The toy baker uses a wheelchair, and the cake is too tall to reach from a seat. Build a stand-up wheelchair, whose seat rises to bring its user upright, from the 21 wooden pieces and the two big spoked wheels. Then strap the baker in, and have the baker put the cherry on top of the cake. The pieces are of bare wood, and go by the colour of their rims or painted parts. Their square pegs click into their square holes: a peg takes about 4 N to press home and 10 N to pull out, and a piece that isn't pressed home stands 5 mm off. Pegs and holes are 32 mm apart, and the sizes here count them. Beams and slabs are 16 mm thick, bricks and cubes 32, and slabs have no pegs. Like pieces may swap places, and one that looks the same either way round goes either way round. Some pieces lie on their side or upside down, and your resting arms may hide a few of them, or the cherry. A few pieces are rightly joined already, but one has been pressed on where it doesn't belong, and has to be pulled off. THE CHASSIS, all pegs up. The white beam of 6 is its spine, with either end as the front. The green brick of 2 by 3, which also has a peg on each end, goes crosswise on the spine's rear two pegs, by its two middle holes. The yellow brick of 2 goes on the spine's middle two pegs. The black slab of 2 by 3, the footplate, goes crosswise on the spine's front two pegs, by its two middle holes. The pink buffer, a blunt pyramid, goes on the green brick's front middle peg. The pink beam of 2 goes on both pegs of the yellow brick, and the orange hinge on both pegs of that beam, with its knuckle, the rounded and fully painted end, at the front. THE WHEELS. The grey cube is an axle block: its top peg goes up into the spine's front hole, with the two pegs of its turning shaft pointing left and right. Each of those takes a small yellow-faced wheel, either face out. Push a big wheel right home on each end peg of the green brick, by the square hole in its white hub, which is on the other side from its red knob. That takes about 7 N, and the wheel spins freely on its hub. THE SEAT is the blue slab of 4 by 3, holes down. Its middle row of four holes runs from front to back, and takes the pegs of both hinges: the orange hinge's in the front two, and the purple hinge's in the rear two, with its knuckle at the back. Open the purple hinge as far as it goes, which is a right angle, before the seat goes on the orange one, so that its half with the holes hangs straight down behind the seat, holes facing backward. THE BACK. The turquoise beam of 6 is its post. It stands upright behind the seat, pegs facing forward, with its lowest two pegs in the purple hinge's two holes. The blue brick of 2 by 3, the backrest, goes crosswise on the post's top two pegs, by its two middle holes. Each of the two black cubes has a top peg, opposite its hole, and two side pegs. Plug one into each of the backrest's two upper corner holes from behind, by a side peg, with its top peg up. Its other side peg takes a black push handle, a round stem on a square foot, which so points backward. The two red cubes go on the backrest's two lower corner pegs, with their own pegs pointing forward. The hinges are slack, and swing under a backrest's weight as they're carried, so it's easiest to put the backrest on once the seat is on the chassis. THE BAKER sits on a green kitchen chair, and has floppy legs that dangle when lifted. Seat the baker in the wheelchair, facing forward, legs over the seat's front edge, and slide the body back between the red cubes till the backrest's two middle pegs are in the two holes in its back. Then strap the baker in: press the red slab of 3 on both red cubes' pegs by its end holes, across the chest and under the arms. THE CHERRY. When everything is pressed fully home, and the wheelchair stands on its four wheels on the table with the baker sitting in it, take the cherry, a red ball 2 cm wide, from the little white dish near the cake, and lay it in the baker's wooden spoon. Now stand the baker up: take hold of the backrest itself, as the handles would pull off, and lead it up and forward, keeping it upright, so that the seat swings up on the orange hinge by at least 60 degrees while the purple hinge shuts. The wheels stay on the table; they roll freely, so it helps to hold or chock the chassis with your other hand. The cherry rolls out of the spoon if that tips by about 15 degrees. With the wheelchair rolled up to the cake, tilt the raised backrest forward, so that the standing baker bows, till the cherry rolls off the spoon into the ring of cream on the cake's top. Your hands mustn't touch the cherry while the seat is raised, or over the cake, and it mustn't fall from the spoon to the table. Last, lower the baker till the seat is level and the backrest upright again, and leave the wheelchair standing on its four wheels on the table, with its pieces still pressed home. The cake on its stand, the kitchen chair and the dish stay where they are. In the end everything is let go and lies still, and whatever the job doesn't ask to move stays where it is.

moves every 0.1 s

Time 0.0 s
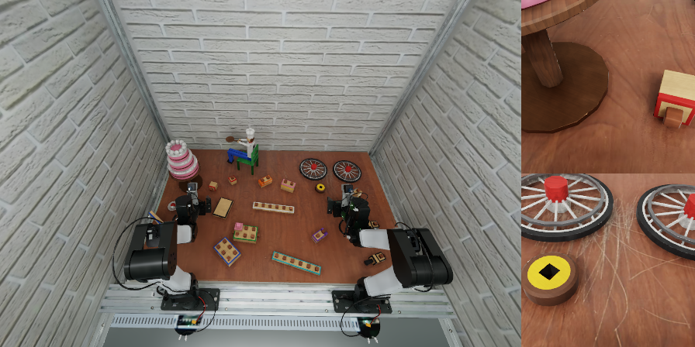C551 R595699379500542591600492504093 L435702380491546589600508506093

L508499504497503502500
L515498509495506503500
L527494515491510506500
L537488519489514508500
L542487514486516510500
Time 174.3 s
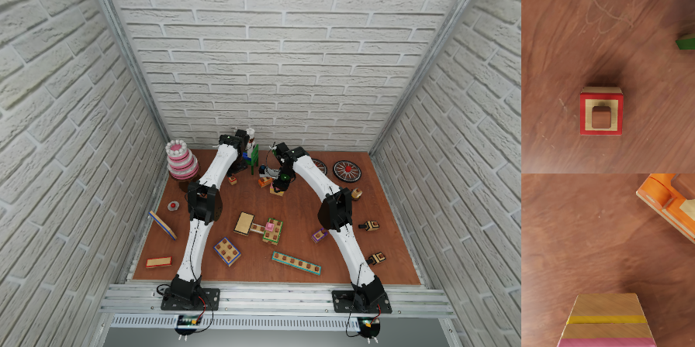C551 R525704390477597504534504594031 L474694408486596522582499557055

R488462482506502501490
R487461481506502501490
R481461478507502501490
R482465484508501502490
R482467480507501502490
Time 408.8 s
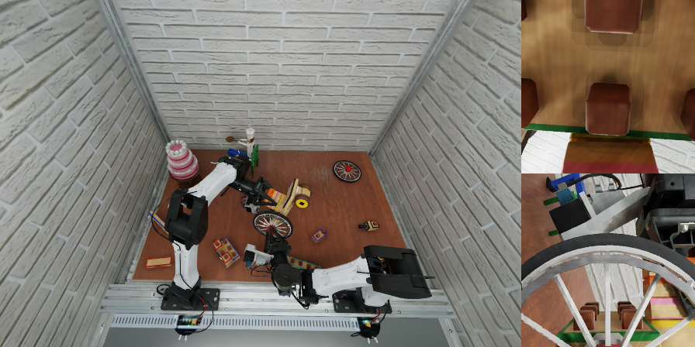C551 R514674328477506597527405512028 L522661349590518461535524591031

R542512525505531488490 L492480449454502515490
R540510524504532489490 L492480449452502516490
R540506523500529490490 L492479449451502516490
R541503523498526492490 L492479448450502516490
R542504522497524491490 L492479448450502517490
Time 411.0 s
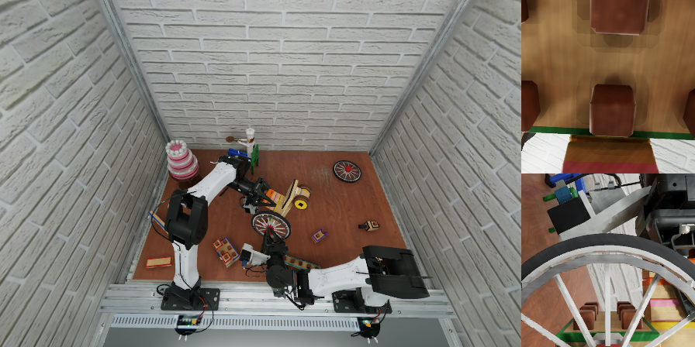C551 R512673327480508598528405513028 L521661348590518460535526590031

R495497500500499501490 L500497495498500501490
R495497500 L500498497500500500490
R493497499499498502490 L500499500503500500490
R492496498499497502490 L501499503505500499490
R491496497499497502490 L501499504506500499490
R492495497500497502490 L501499506508500498490
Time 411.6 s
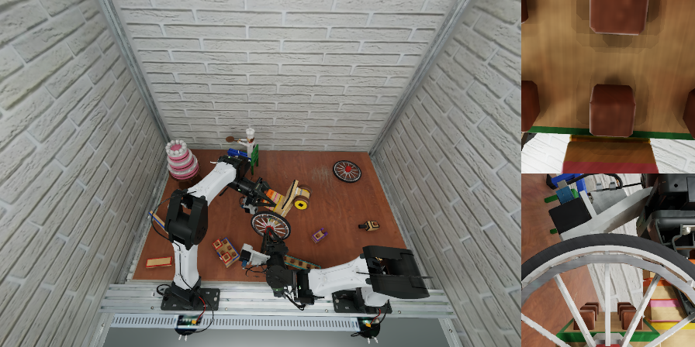C551 R512673327480508598528405514028 L521661348590519460535527590031

R492495497500497502490 L501499508510500497490
R492495497500497502490 L501499508510500497490
R492495497500497502490 L501499508510500497490
R492495497500497502490 L501499508510500497490
R492495497500497502490 L501499508510500497490
R492495498500498502490 L501499508510500497490
R493495498500498502490 L501500507510500497490
R493496498500498502490 L501500507509500497490
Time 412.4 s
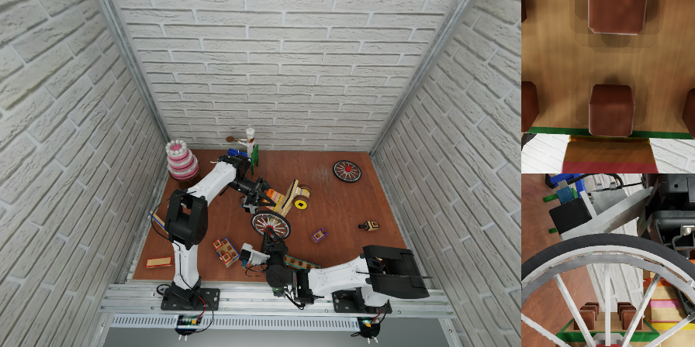C551 R512673328480508598528405513028 L521661348590519460535525590031

R493496497499498503490 L502501505508500498490
R494496497499498503490 L502501505508500498490
R494496498499498503490 L501501505508500498490
R494496497500498503490 L501501505508500498490
R494496497500498503490 L501501504508500498490
R494496497500498503490 L501501504508500498490
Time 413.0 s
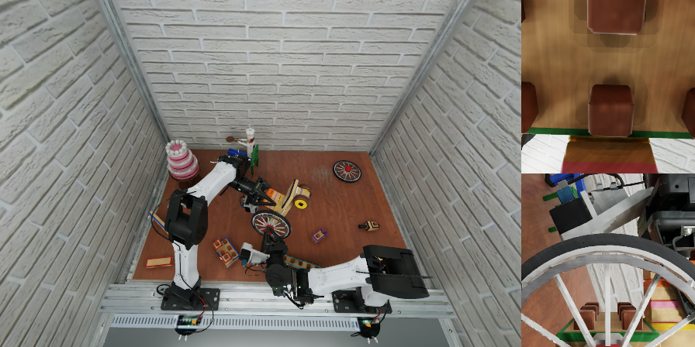C551 R512673328480508598528405513028 L521661349590519460535525590031

R494496497500498503490 L501501504508500498490
R494496497500498503490 L500501504508500498490
R494496496500498503490 L501501504508500498490
R494496496500498503490 L501501504508500498490
R494497497499498503490 L501501504508501498490
R494497497499498503490 L500502504508500498490
R494497496499498503490 L500501504507500498490
R494497496500498503490 L501502504507500498490
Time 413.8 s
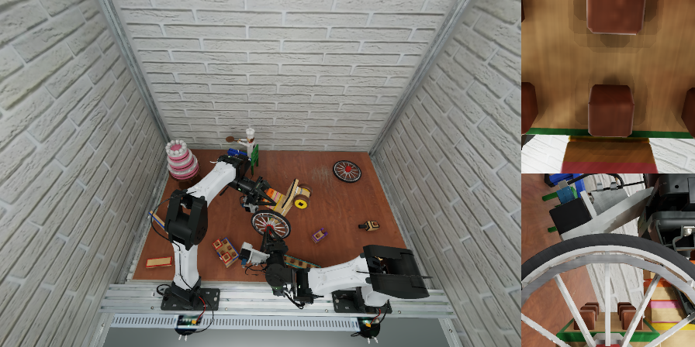C551 R512672328480508598528405513028 L521661349590519461534525591031

R494497496500498503490 L501502504507501498490
R494497496500498503490 L501502504507501498490
R494497497500498503490 L501502504507500498490
R494498496499498503490 L501502504507500498490
R494498496499498503490 L501503504507500498490
R494498496499498503490 L501503504507500498490
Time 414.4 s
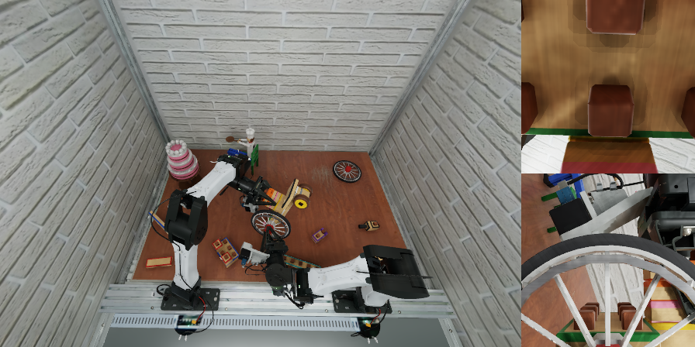C551 R512672328481508598528405513028 L521660349590520460535524591031

R494498496499498503490 L501503504507500498490
R494498496499498502490 L501503504507500498490
R496499498 L501502502505500498490
R498500499500500501490 L500502499503501499490
R500500500 L500502498502501499490
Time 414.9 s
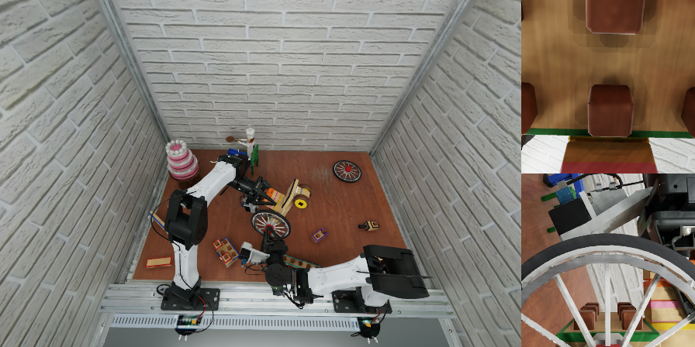C551 R512672328481508598528405513028 L521660349590520461535524591031

R501501501500501500490 L500501497501501500490
L500501497500500500490
R502501501 L500501496499500500490
L500501496
L500501496
R500501500500501501516 L500501496
R500501500500501501516 L500501496
R500501500500501500514 L500501496
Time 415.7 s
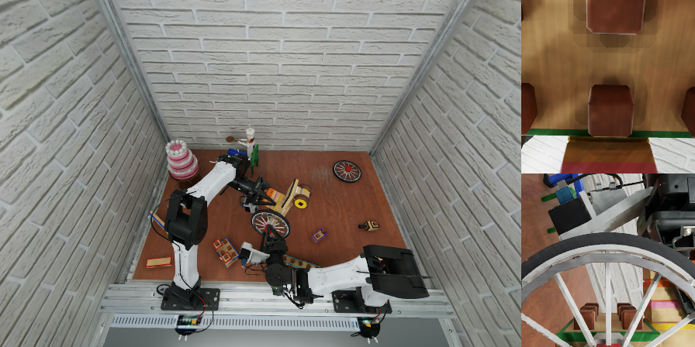C551 R512672328481508598528405513042 L521660349590520461534526590031

L500501496
L500501496
L500501496
R502501487 L500501497
R505501475 L500500497
R510488471499502502500 L500500497
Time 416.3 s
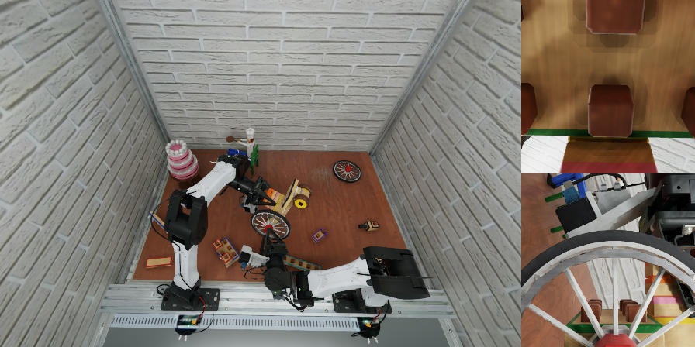C551 R512673324479508597527405514042 L521661349590519460534526590031

R516473473499503504500 L500500497
R519467484499506506500 L500500497
R523463497499507506500 L500500497
R524468506500507502500 L500500497
R526467511500506501500 L500500497
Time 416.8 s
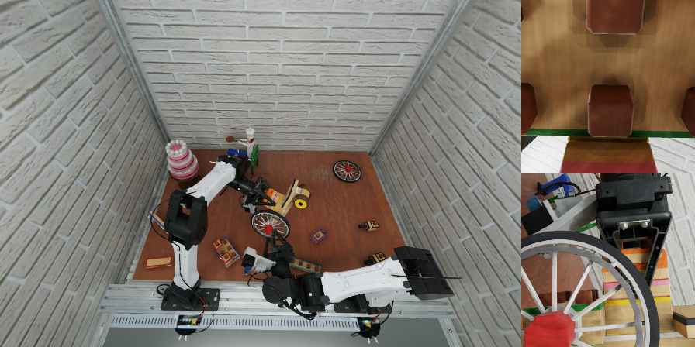C551 R515660320480509598536408516042 L521660348590519460534527590031

R521474509500505501500 L501501497
R522470510500506503500 L501500499
R524469510500505503500
R528464512499505504500
R524471510500504503500
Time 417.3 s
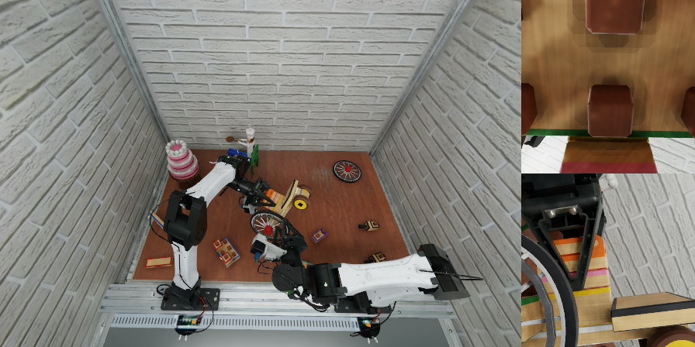C551 R522649323484509598541410515042 L521661348590519460534527590031

R524471508499504503500
R526474507499503502500
R530469509499503503500
R526476507499503503500
R528476506499503503500 L502501498503502501490
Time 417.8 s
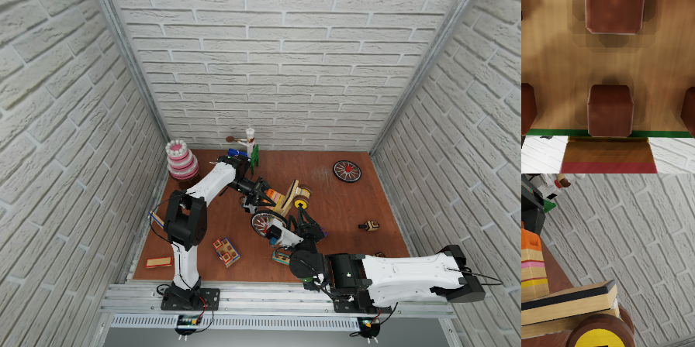C551 R532636327488509599550414514042 L521661348590520460534525590031

R529478506499502502500 L503502496504503503490
R535475507499503503500 L504503496506503505490
R529479505499502503500 L503503497505502506490
R529478504499502503500 L502504498508503508490
R531482505499502502500 L503504498510504510490
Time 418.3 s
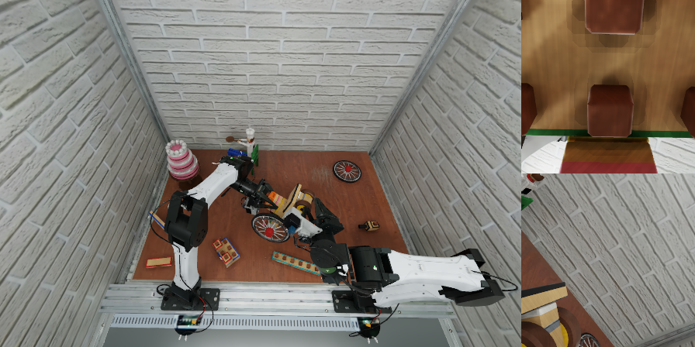C551 R542627329490510599555417513042 L523662346587524458537522590031

R538480506499503502500 L504505498512505512490
R531484505499502502500 L502505498510504510490
R522494516495503499500 L501507498510504511490
R513506529491503494500 L500509498512504512490
R511513537488504492500 L501507498514505513490
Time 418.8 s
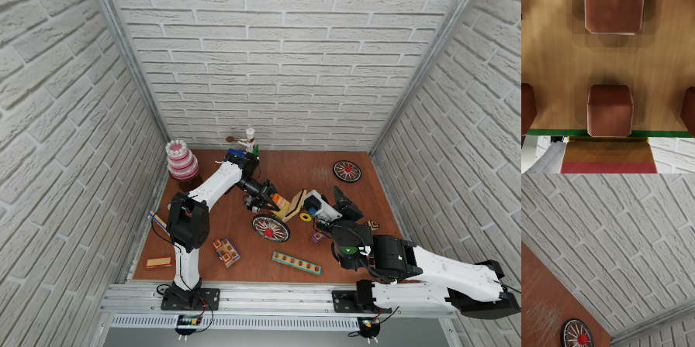C551 R554621334497512599559420512042 L525663345583536457540516590031

R507519537486501492500 L501507498515505514490
R505523535484499493500 L499506499516505514490
R505525535483499494500 L497506500516505514490
R502517522488497496500 L496504502513504511490
R504518521488497498500 L496504502513504511490
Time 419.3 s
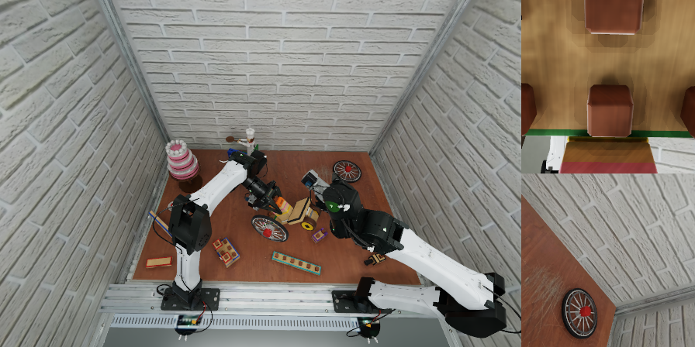C551 R559629351506531595554419523042 L527664342574553458546508589031

R509519522487498499500 L495504503514504512490
R517520530485501499500 L496505502516505513490
R510516521488500499500 L496504503513504511490
R511517518488498501500 L495506504514504511490
R515518518487499502500 L494507505515504513490
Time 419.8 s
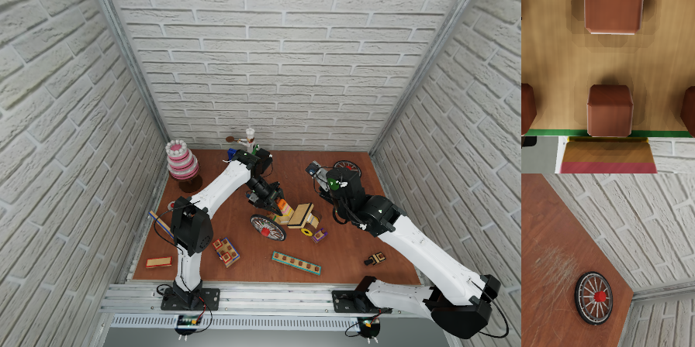C551 R566635361510545589556423532042 L527665341566564460550502586031

R524519524486501504500 L495507505517505514490
R515515517489500503500 L495505506514504511490
R514517514488499504500 L495507507514503512490
R517517513488499506500 L494509508515503513490
R527518518487501507500 L494509509518504515490
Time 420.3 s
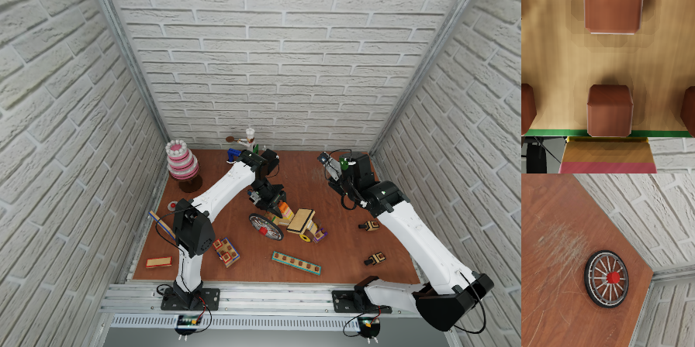C551 R578641370513557581563432538042 L527667339556575465556498583031

R520515512490501505500 L495507509515503512490
R516515512490499507500 L494507511516503512490
R517516514489499508500 L493507513517503513490
R526516520488501510500 L494507513519504514490
R518514514491501507500 L494505513517503512490
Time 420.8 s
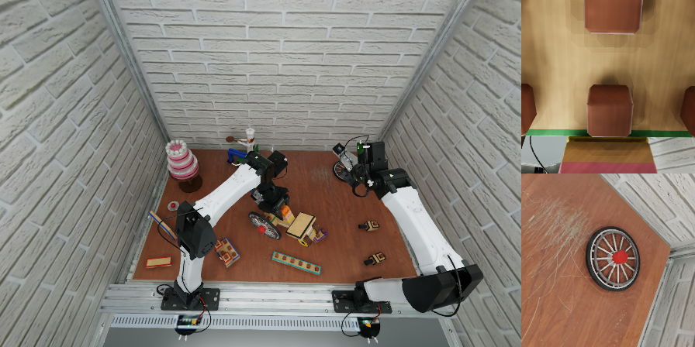C551 R591646378513567573572443540042 L528668338546584472561493579031

R507516517491498507505 L493506515517503512490
R502517523491497508505 L492505517518503513490
R505518534491499509500 L493504518521504514490
R506517524493500507500 L494503517518503512490
R505520521493500507500 L494504518518503512490
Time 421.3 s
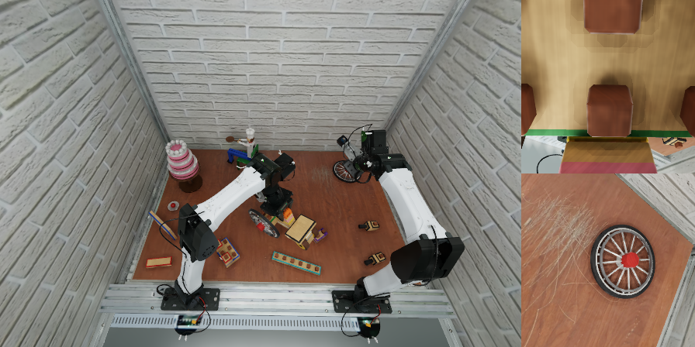C551 R595652389508575566577453544047 L528668338537591480566489575031

R506519522493500508500 L493504520519502513490
R510520531493501509500 L493503522522503514490
R509519522493501507500 L494503521519502512490
R508524519492501508500 L493504522519502513490
R509524518493501509500 L493504523521502514490
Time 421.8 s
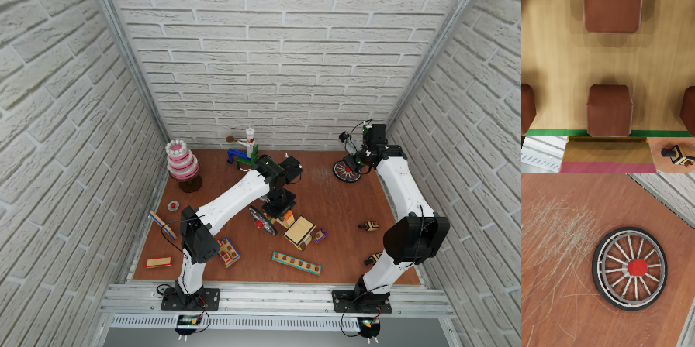C551 R599659399503579561581462545047 L528668338529595490570486570031

R513526525493502510500 L493505523523503515490
R511524518493502508500 L494505523520503513490
R510526516493502508500 L494505524520502513490
R511527515493501509500 L493506526522502514490
R515529520494502510500 L494507526524503516490
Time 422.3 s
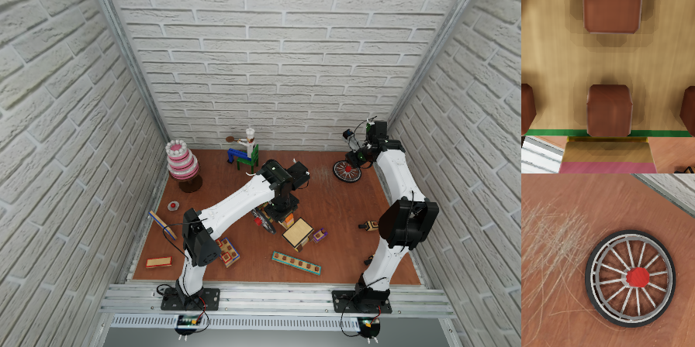C551 R605666408499582557585470543047 L528669337521598499574485565031

R513526514494502509500 L494506525521502513490
R512531511493502509500 L493506525521502514490
R511530511493501510500 L493507527522502515490
R515533516494502511500 L493506527525503516490
R513529510494502509500 L494506526522502514490
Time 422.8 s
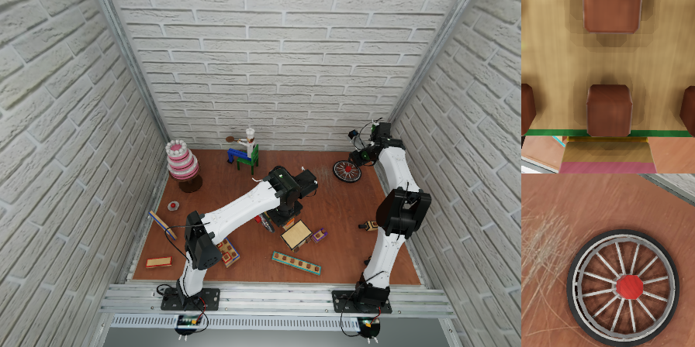C551 R615677416494584554590481540047 L528670336511599512580484558031

R514533507493502510500 L494505528523502514490
R513533507493502510500 L495501530526502514490
R515535511494502511500 L495500530528503515490
R517538507493503511500 L497497528530504516490
R514537503493502511500 L497494529531504516490
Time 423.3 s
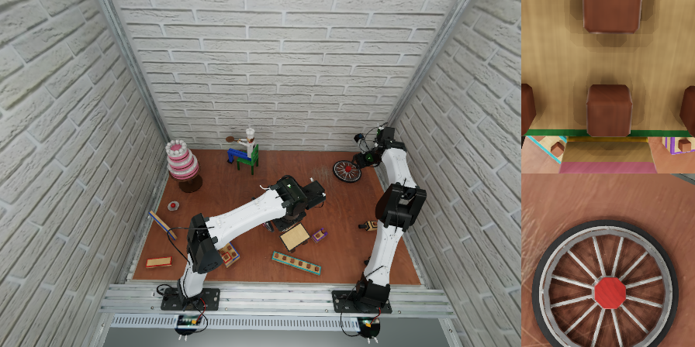C551 R623688421489586550593490537047 L529671336503597525585485550031

R509531500494502510500 L496492530531503515490
R501519499496500508500 L495493531533503517490
R496511498497499506500 L495493532535503519490
R494507498497499505500 L495493532538504521490
R494507497497499504500 L495493532539505522490
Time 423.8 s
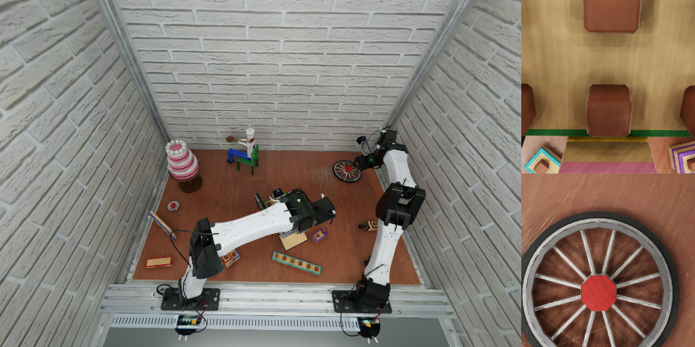C551 R626692422486586550593495535047 L530672335494590544591486540031

R495510496496499504500 L495494532540505522490
R495512495495499504500 L497491531541506522490
R495512495495500504500 L499487530542506522490
R495512495496500504500 L501482528543507521490
R495512494496500504500 L502480526543507520490
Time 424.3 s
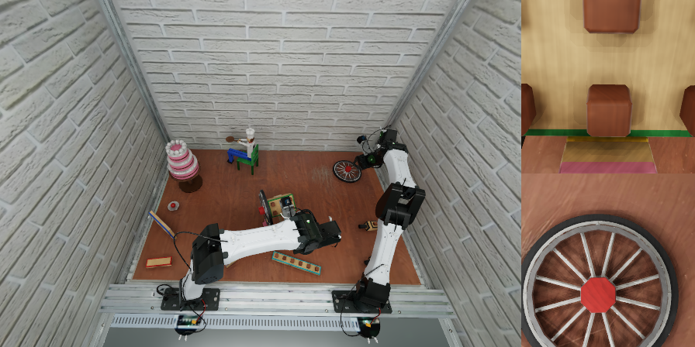C551 R626692422486586550593495535047 L530674335487574566596493527031

R495512494496499504500 L503479524542506520490
R495512495496499504500 L503477523538505518490
R495512495496499504500 L504475522537505516490
R495512495496499503500 L503475520536505516490
R495512495496499503500 L502476520532504514490
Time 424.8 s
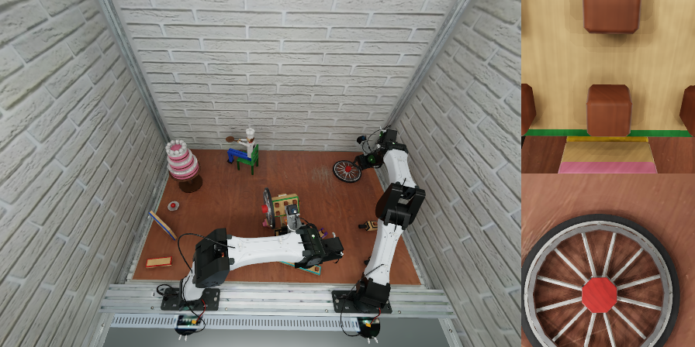C551 R626692422485586550593495535047 L531674335485559579598499520031

R495511495496499503500 L503476520529502512490
R495512495496499503500 L502477520526501510490
R495511495496499503500 L502478520525501510490
R495512495496499503500 L501478519524501510490
R495512495496499503500 L501478519524501509490
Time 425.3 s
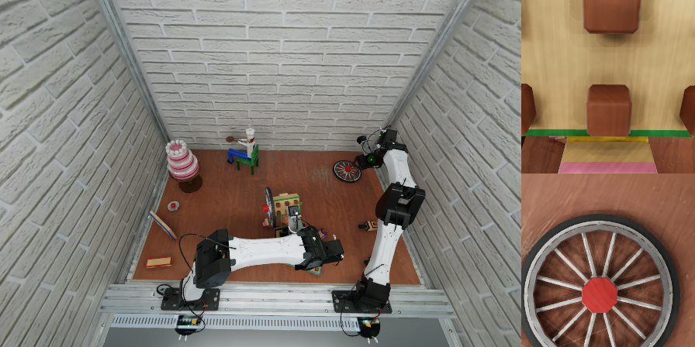C551 R626692422485586550593495535047 L531674335485556581598500519031

R495512495496499503500 L501478519524501509490
R495512495496499503500 L502478519524501509490
R495512495496499503500 L501478519524501509490
R496511495496499503500 L501478519524501510490
R496511495496500503500 L501479518523501510490
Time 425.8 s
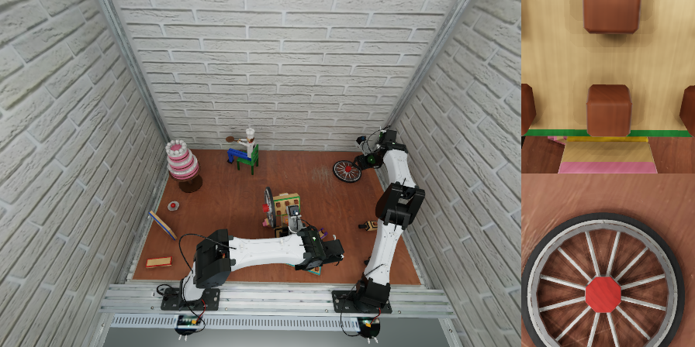C551 R625693422484586549593497536047 L531674335485556581598499519031

R497509496497500502500 L501479518523501510490
R498505497 L501479518523501510490
R498505497 L501479518523501510490
R498504498 L501479518523501510490
R499503498 L501479518523501510490
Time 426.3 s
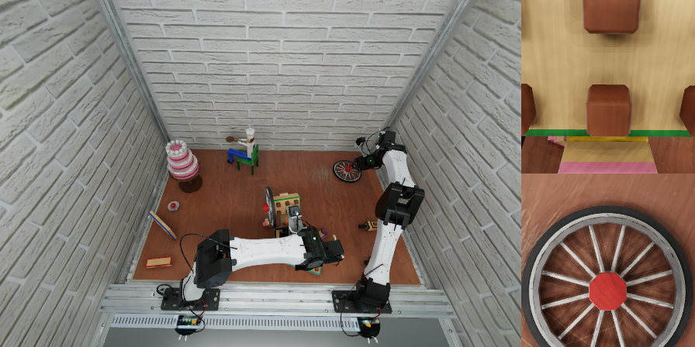C551 R625694421483586547593498536047 L531674335485555582598500519031

R499502498 L501478518522501509490
R499502499 L500474516521501507490
R499502499 L499471515520501504490
R499502499 L499470514520501503490
R499502499 L499471514519501503490
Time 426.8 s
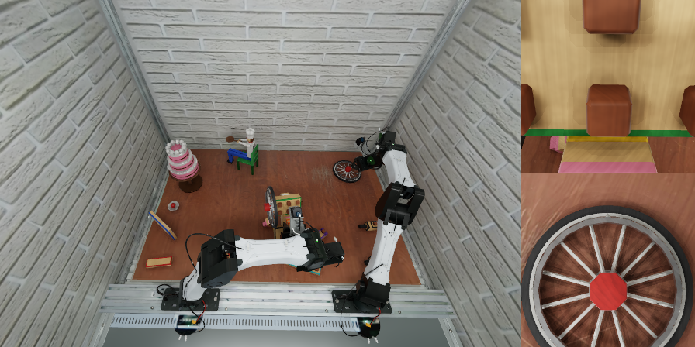C551 R625694421483587547593498536047 L532676337482552584598504518031

R499501499 L499471513518501503490
R499502499 L499472513518501503490
R499502499 L499472513518501503490
R499502499 L499472513518500503490
R497514506 L499472513518500502490
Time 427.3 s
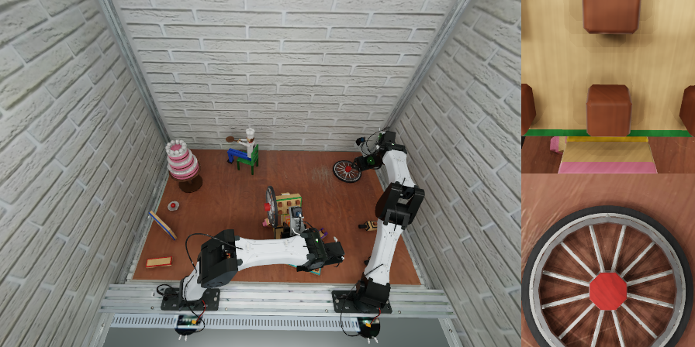C551 R625694421483587547593498536047 L532675337482551584598505518031

R495524512 L499472513518500502490
R494531516 L499472513518500503490
R496524515 L499472513518500503490
R494513517 L499472513518500503490
R494502519505500499500 L499472513518500502490
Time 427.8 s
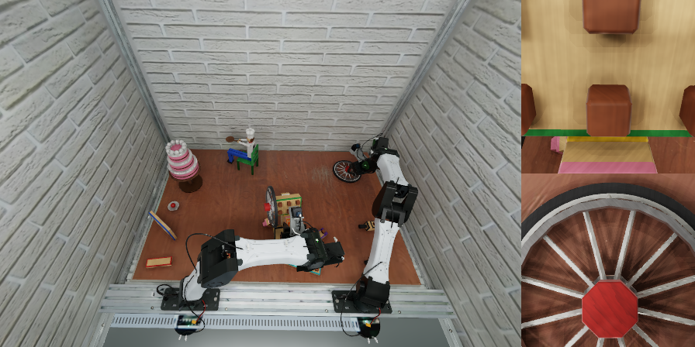C551 R624706423482588543594502535047 L532675337482551584598505518031

R495500519505501498500 L499471513518501502490
R496500515504501499500 L499472512517501502490
R497503511503501499500 L499473512517500502490
R498503511503500498500 L499474511517500502490
R498503511503500498500 L499474511516500502490
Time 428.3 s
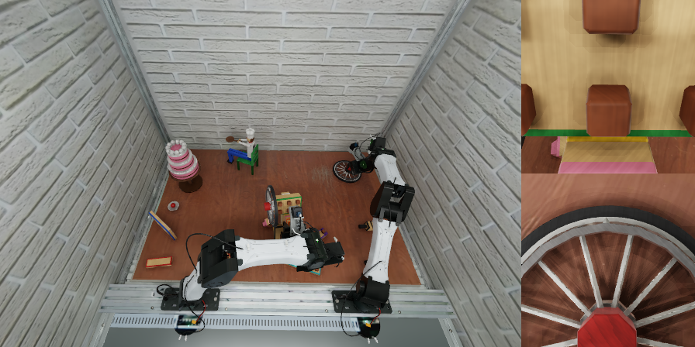C551 R623708426482587545594502535047 L532675337482550585598505518031

R497504511 L499474511516501502490
R497504511 L500475511516501502490
R497503512502500498500 L500475511516501502490
R498499510503500498500 L500475511516501502490
R498498508502500498500 L500475511516501502490
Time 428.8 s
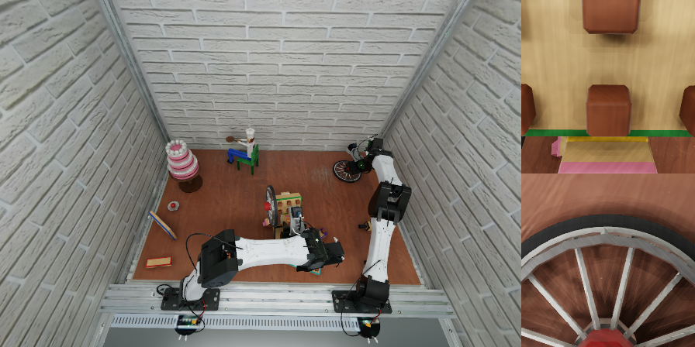C551 R623711428482587545594501535047 L532675337482550585598505518031

R498497505 L500475511516501502490
R498497505 L500475511516501502490
R498497505 L500476511515500501490
R498497505 L499478509514500501490
R498498504 L499481508512500501490
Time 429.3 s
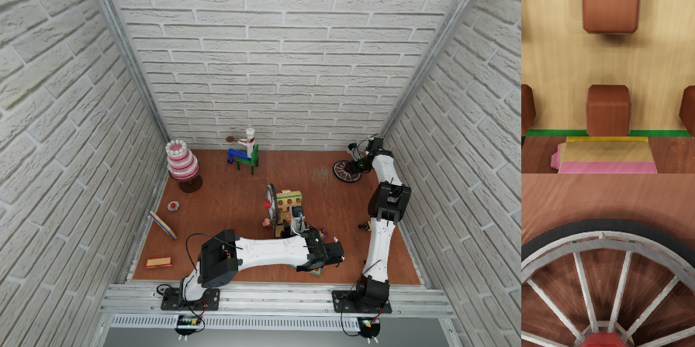C551 R623711429482587546594501535047 L532673338482545587598505518031

R498498503 L499483507511500501490
R498499503 L499484507510500500490
R498499503 L499484506510500500490
R498499503 L499484506509500501490
R498499503 L499484506509500501490
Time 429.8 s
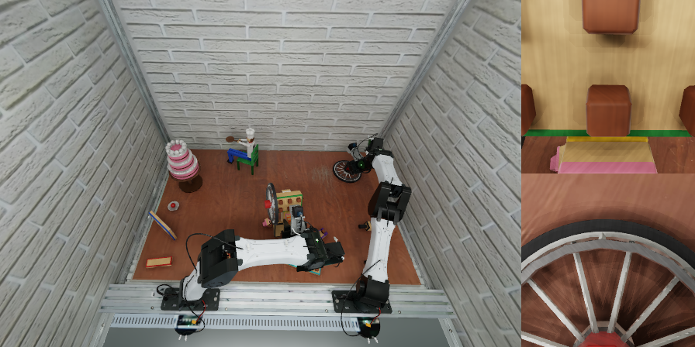C551 R623711429482587546594501535047 L532672338482545588598504518031

R498499503 L499484506509500501490
R499499503 L499484506509500501490
R500499503 L499484506509500501490
R500499503 L499484506509500501490
R500499502 L499485506509500501490
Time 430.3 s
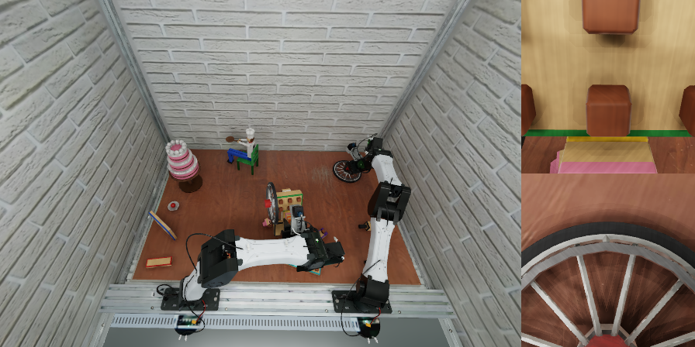C551 R622711429482587546594501535047 L532671339482542589598504518031

R500499502 L499487505507500500490
R500498502 L499491503505500500490
R500499502 L499493503504500500490
R500499502 L499493502504500500490
R500499502 L499494502503500500490
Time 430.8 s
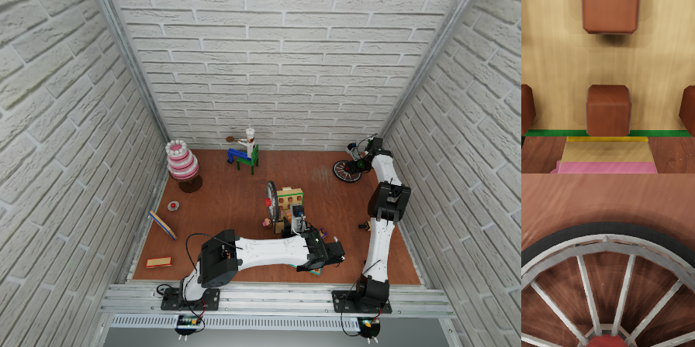C551 R622711429482587546594501535047 L532670339482540590598504518031

R500499502 L499494502503500500490
R500499502 L499494502
R500498502 L499494502
R500498502 L499494502
R501498502501501499460 L499494502
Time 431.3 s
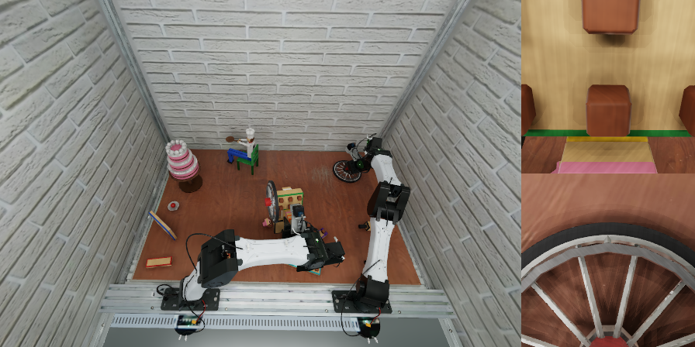C551 R622711429483587546594500535037 L532670339482539590598504518031

R502498502501501499460 L499495502
R501498502501501500473 L499496501
R501498502501500500473 L499497501
R501498502501500500473 L499498501
R500486502 L499498500
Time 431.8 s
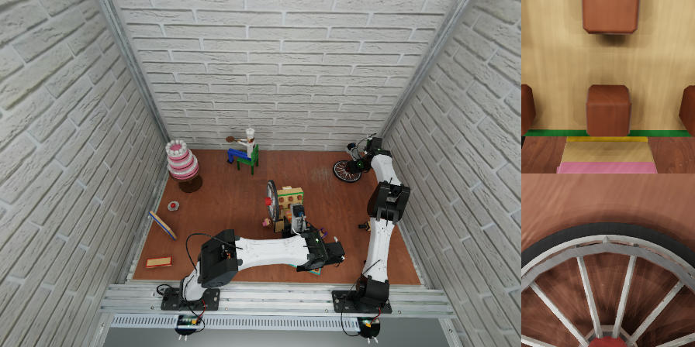C551 R622711429483587546594500534028 L532669340482537591598504518031

R500473502 L499498500
R492462495499503505490 L499498500
R483456487496505510490 L499498500
R472465476492508517490 L499498500
R463467472490509521490 L499498500
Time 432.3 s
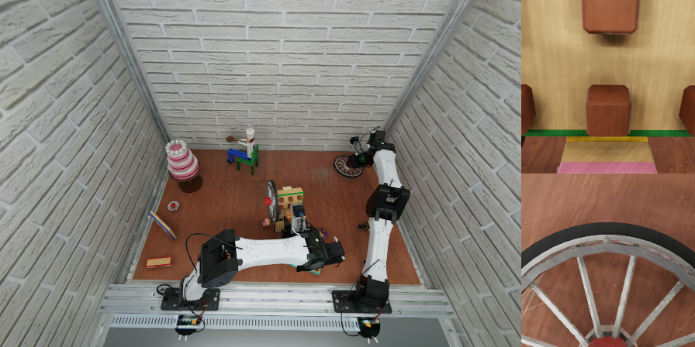C551 R619701428480587544596508528028 L532669340482537591598504518031

R459470468489510524490 L499498500
R459459469491511524490
R460450469493512524490
R462446470494512523490
R462448469492512523490
